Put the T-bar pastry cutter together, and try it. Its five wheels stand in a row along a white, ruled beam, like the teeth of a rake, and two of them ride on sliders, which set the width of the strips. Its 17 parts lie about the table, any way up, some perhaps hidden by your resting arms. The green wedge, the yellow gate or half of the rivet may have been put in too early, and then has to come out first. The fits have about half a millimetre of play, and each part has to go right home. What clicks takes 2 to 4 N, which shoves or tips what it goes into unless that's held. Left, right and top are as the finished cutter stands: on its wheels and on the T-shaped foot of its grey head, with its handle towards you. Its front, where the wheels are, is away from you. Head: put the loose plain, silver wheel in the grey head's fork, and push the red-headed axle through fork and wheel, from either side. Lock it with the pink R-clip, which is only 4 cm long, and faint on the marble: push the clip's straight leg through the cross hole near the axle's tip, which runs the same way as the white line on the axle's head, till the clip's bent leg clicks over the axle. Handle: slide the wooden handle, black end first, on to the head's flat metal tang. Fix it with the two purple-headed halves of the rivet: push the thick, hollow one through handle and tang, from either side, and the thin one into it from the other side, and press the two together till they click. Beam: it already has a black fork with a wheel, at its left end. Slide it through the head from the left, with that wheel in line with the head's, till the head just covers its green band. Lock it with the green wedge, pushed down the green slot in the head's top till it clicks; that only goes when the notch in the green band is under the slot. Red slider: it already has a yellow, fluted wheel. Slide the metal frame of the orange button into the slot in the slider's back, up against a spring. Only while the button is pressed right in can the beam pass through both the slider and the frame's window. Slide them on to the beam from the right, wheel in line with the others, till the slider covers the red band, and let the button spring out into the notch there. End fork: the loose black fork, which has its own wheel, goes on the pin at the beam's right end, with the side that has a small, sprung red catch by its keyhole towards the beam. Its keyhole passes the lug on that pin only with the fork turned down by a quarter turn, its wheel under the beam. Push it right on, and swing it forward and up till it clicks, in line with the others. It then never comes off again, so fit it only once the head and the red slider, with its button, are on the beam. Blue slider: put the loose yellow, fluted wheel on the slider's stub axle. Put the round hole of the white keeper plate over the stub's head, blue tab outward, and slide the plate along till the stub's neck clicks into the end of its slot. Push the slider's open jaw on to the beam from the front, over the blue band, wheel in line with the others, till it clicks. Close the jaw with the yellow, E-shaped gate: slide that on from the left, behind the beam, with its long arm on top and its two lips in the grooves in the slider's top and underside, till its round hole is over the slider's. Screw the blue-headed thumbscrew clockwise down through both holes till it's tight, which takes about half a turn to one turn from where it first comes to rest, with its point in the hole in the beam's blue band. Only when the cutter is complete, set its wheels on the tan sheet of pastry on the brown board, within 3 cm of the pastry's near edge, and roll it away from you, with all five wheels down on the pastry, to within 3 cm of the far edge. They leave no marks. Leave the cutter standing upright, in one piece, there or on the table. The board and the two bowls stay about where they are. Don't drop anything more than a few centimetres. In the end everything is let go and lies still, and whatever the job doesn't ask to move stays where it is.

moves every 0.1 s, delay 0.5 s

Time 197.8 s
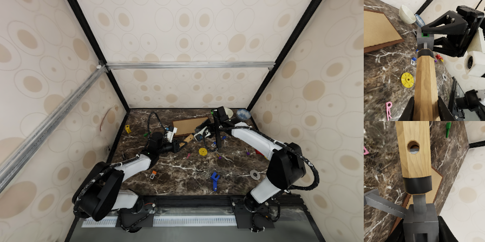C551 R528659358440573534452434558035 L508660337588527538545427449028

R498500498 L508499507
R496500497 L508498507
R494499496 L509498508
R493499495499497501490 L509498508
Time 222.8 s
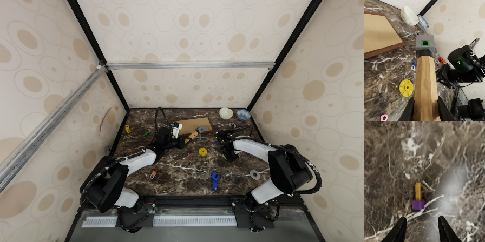C551 R582694327531595508535497406041 L514659341586532540549428451028

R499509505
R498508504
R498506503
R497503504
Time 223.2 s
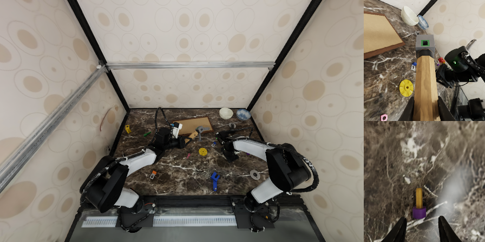C551 R583697328530595509536497407041 L514659341586532540549428451028

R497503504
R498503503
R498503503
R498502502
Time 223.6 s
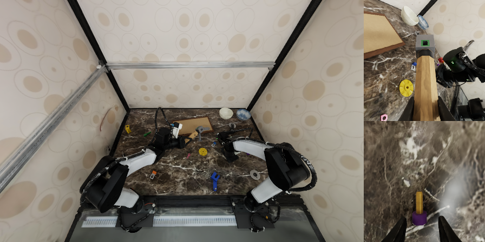C551 R583698328530595509536497407041 L514659341586532540549428451028

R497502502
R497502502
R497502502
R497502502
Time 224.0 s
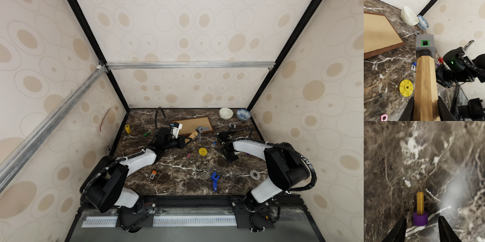C551 R583698328530595510536498407041 L514659341586532540549428451028

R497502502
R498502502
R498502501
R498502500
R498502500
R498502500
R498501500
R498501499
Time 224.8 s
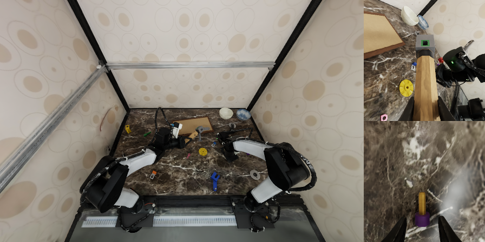C551 R583699329530595511536499407041 L514659341586532540549428451028

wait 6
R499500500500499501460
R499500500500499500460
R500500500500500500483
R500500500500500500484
